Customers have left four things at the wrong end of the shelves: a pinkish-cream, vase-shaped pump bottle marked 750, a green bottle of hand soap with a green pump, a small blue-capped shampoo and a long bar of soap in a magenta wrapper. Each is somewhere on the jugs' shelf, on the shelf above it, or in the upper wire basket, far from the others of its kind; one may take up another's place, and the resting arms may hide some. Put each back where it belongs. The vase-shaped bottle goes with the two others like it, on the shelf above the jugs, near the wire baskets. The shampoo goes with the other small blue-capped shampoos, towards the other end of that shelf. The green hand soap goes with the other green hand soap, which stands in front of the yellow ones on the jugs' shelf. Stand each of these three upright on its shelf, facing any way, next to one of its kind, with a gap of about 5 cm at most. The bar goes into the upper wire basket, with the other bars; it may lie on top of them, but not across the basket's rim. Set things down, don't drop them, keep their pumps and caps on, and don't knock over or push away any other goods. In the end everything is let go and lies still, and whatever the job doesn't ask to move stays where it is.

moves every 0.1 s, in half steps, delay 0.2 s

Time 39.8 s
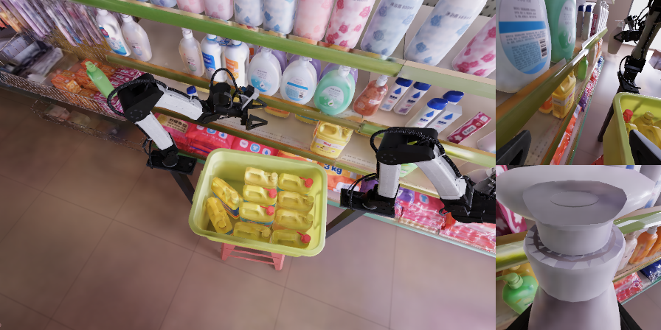C563 R699682326571525566568497427063 L527682395599513490491489401094

R411456559547484532490 L575482443509526473500
R411456561549486532490 L574490446507524475500
R414454562549484532490 L573494448504522478500
R412452564550484529490 L565494459504516484500
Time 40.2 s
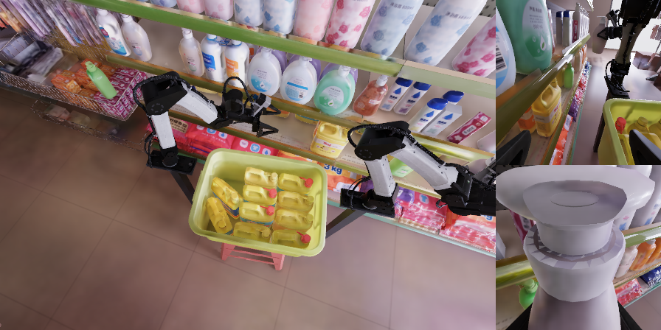C563 R691671330571522566569496427063 L539685387597506478478493403094

R413450566552482531490 L555494468501510489500
R415454566552482531490 L549494474502506491500
R414456570553480533490 L536494481500504494500
R415456574555478532490 L524498489
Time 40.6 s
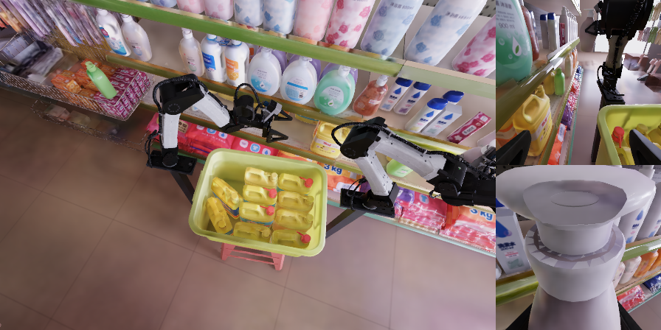C563 R681662336571518568570495429063 L548686382596502471471496404094

R419460573555476534490 L515494494
R416462576555472534490 L513494496
R416464576557466538490 L514496498
R419470573555464539490 L512496499
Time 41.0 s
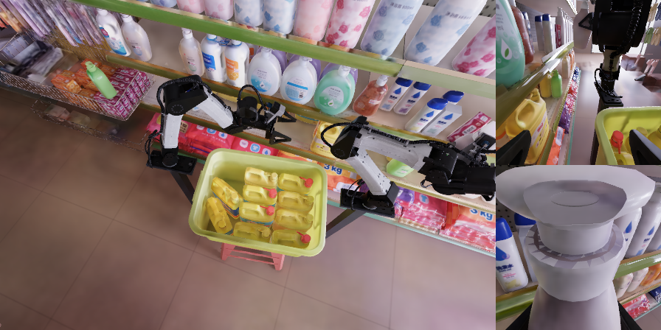C563 R672654343569514571572492431063 L550686380595501470470496405094

R415478574549458540490 L512496499
R409482576542452538490 L512498499
R419486567540454539490 L510498499
R421498558539452543490 L506498500
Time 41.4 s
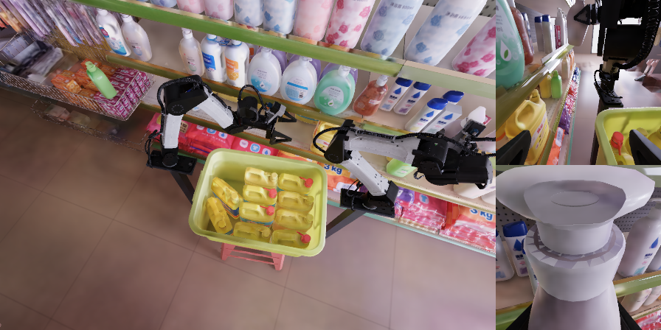C563 R662649353558512581582493443063 L550685380595501469469496405094

R425508552538450547490 L502498501
R419510552534442546490 L501496502
R414508549530440546490
R413508544527438544490
